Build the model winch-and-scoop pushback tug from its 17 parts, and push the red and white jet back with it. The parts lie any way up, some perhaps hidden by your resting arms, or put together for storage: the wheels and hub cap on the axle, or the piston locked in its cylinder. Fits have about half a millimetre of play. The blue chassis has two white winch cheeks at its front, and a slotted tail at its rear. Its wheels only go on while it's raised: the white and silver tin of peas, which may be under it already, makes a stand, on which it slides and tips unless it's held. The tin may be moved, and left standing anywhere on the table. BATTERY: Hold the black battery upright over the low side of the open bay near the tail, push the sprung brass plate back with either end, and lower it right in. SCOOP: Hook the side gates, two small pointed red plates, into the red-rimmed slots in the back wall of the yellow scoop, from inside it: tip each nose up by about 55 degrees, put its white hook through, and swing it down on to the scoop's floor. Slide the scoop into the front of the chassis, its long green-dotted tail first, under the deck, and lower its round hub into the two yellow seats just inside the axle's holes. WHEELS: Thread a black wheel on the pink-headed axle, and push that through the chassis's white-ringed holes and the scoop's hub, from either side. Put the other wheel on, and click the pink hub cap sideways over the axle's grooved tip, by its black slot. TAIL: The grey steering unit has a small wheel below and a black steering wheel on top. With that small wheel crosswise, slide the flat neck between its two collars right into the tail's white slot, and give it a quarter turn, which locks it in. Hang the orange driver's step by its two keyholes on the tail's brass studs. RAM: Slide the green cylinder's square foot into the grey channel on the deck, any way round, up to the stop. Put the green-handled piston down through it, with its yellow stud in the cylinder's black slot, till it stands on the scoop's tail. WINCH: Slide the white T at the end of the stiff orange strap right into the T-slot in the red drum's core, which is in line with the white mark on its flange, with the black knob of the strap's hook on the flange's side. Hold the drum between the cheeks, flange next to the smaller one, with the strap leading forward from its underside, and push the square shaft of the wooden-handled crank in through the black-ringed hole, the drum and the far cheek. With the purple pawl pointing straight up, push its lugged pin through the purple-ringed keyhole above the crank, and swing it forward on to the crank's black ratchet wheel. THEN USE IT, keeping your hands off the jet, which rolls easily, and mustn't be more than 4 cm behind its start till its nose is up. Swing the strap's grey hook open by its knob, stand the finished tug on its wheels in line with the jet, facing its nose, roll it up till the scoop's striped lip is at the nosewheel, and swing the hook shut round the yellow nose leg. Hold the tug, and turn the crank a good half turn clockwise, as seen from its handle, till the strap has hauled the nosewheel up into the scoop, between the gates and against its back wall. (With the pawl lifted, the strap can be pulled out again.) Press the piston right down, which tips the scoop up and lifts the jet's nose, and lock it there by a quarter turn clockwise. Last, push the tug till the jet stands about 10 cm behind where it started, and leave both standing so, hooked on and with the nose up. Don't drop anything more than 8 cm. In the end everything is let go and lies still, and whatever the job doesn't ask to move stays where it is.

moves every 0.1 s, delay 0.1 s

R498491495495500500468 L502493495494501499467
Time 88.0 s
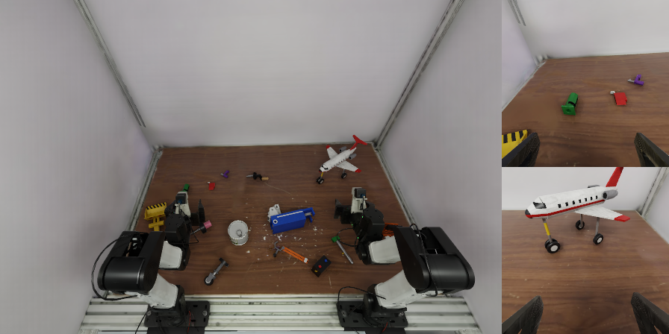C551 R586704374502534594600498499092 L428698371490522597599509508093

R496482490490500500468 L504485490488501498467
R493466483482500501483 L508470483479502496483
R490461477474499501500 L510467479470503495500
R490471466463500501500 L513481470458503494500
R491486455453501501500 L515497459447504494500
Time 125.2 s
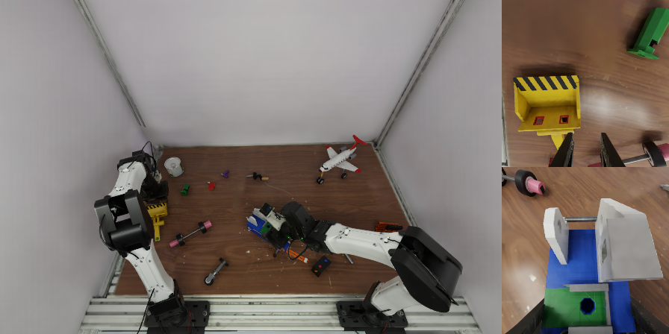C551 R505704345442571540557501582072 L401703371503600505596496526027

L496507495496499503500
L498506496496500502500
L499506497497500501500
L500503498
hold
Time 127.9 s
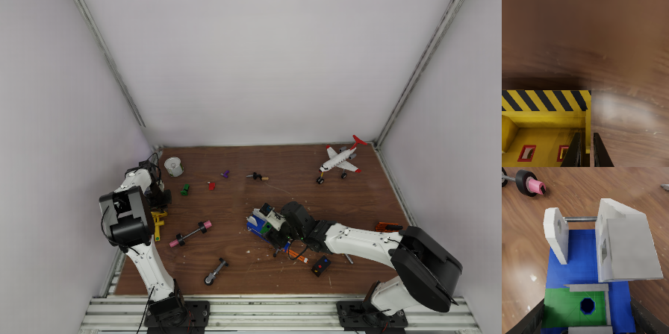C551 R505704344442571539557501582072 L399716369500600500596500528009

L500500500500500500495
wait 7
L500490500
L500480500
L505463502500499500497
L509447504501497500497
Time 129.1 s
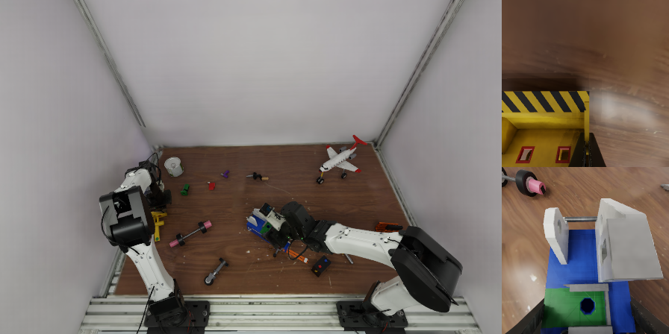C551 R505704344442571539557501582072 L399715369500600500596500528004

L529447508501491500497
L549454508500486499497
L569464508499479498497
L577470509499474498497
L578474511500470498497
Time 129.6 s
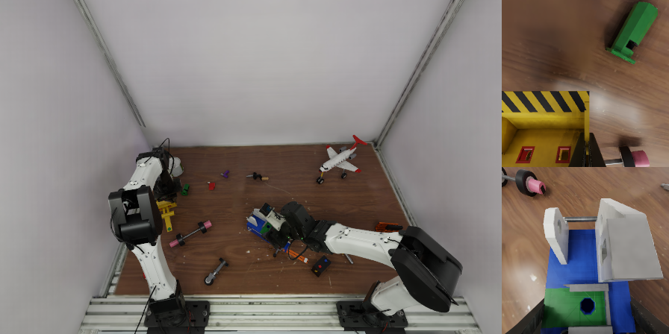C551 R505704344442571539557501582072 L415704375501600498593500538004

L578479513499467498497
L576485513498466497497
L576491512496465497497
L571497508495466497497
L566500507495468497497
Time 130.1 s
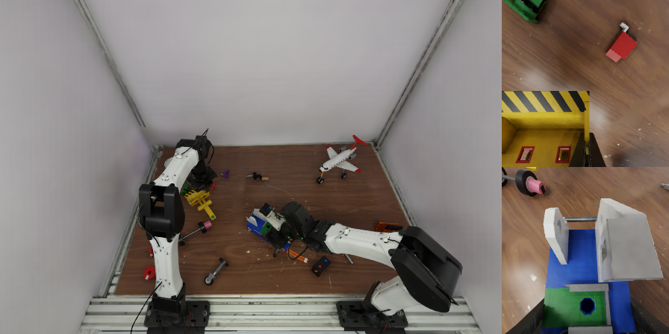C551 R505704344442571539557501582072 L451699384503600500574498567004

L546509502496475498497
L527516499496481498497
L510511496497487499497
L502505499499491499497
L500500500499495499497
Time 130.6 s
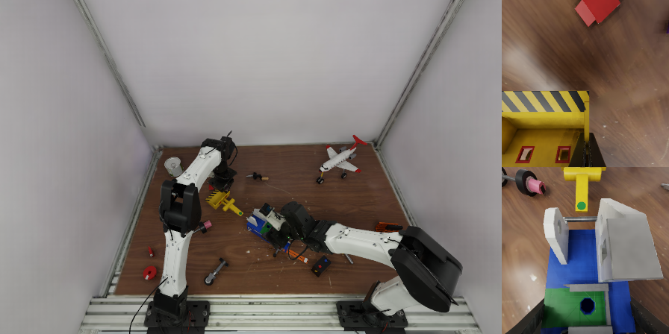C551 R505704344442571539557501582072 L464704385504600497559500580004

hold
L500498499
L500498499
L500497499
L499497499
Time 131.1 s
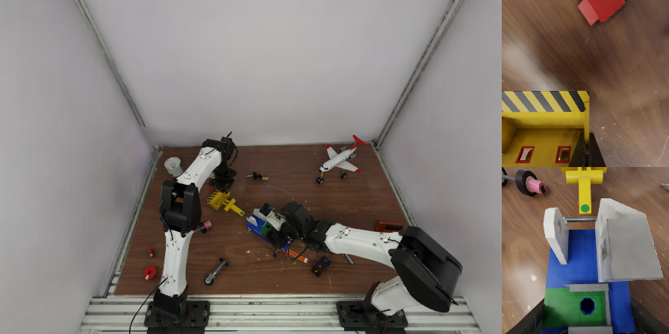C551 R505704344442571539557501582072 L465705385505600497557500582004

L499497499
L499498499
hold
hold
hold
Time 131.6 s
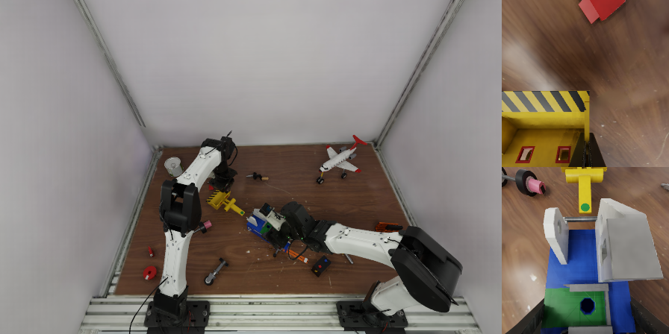C551 R505704344442571539557501582072 L465704385505600496557500582004

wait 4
L502500500
L503500498
L506500497
L509500495
L511500493
L512500492
L514500490
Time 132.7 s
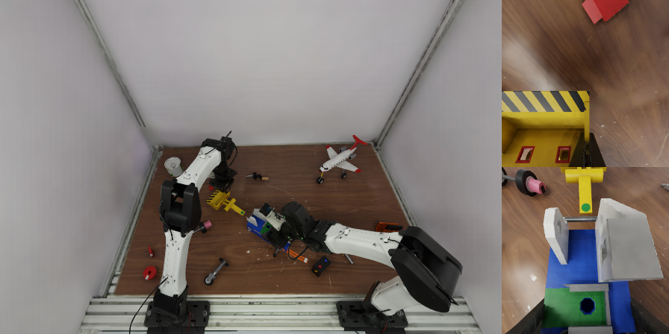C551 R505704344442571539557501582072 L465704384505600496555501583004

L515498491
L515496492
L514494493503501500497
L514493492504501500497
L514491492504501499497
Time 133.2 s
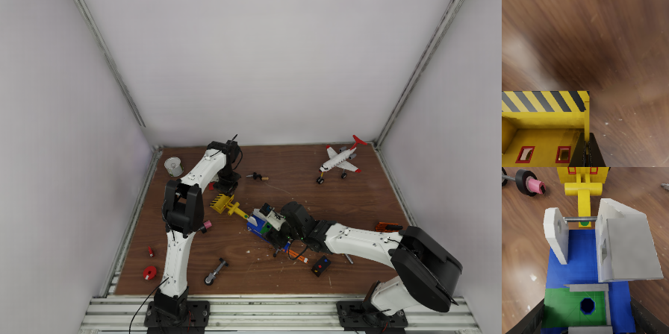C551 R505704344442571539557501582072 L469707381504600493556504583004

L514488493505501499497
L514485495505501499497
L514484495506501499497
L514485494505501499497
L513486493505501499497
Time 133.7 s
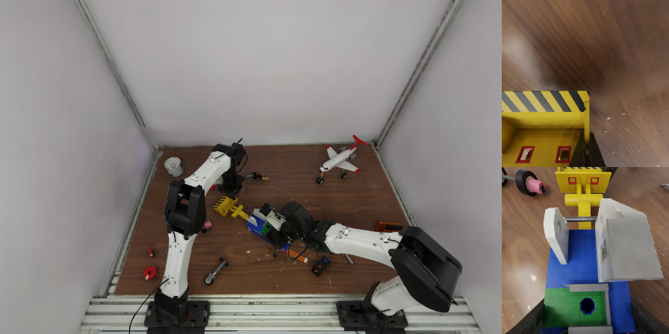C551 R505704344442571539557501582072 L473707379504600493556504583004

L512486493505501499497
L512487492505501499497
L513487493505501499497
L513487493505501499497
L514487494505501499497
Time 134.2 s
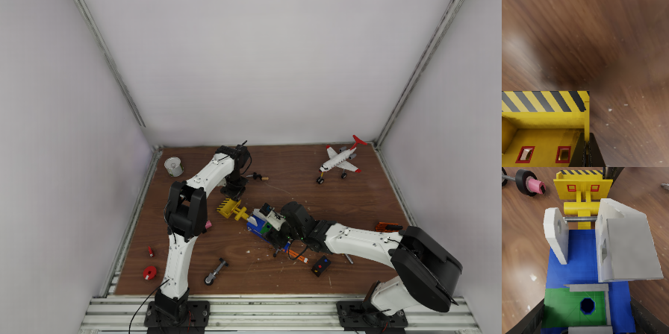C551 R505704344442571539557501582072 L476707376504600493556503583004

L513487493504500499497
L512486493505500499497
L509487494505501499497
L509486494505501499497
L510486495505501499497
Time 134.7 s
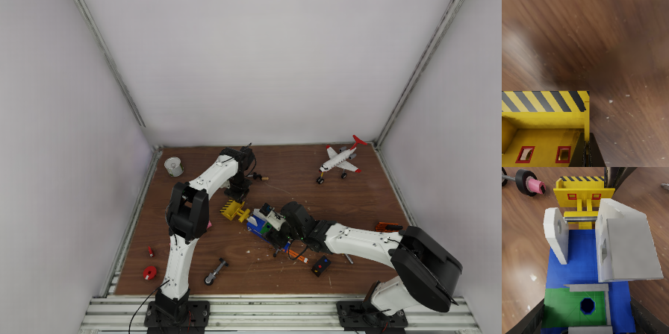C551 R505704344442571539557501582072 L480707374504600494556503583004

L509487496504501499497
L509487495504501499497
L508487495504501499497
L507487496504501499497
L506488496504501499497
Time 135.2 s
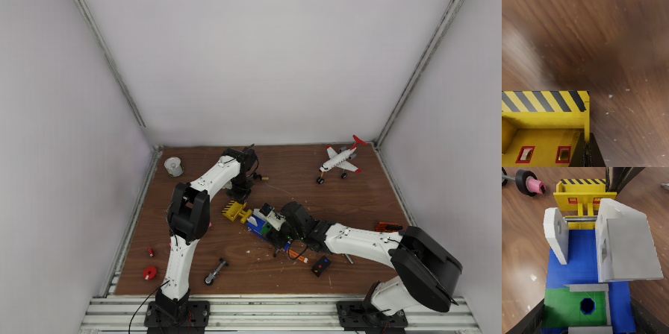C551 R505704344442571539557501582072 L482707373504600494556503583004

L505488497504501499497
L504488498504501499497
L504487498504501499497
L504487498504502499497
L504489498504502499497
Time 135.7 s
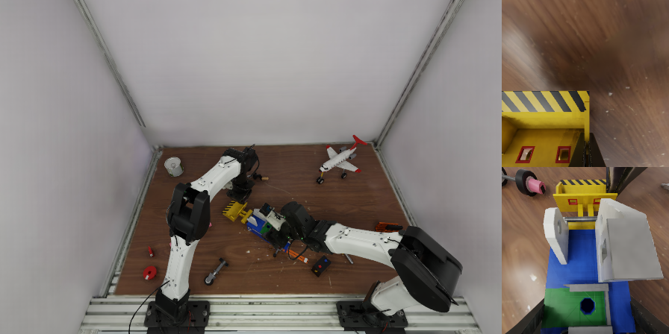C551 R505704344442571539557501582072 L482706373504600494556502583004

L502493499503501500497
hold
L498502501
L498503501
L499502501
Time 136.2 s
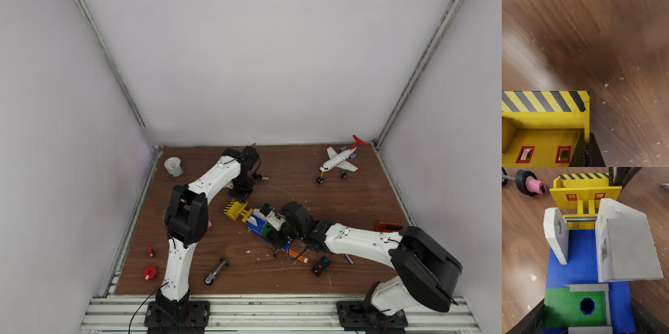C551 R505705344442571539557501582072 L483703372505600498557499582004

hold
hold
L500502500
L500502499
L500502499
L500502498
L500502498
L500502498
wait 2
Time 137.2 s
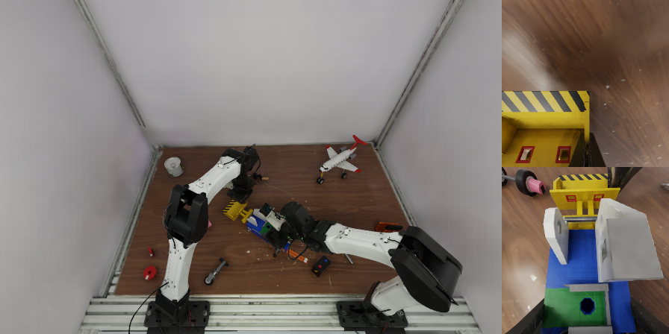C551 R505705344442571539557501582072 L483704372504600498556500583004

hold
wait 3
L503499498
L505499497
L509499494
L511499493
